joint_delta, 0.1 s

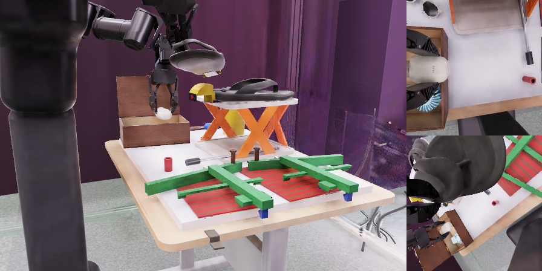R joints -86 -56 66 -130 24 -62 64, 302 -77 333, 23 41 -88, -74 66 11, 5. L joints -55 69 -72 -128 7 47 -66, 339 217 115, -9 -25 -96, -99 12 6, 45. Camera 0 -954 336, 37 90 -24, 92 -38 0

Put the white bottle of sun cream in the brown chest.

R500500500500500500500495 L511519503535498448521494
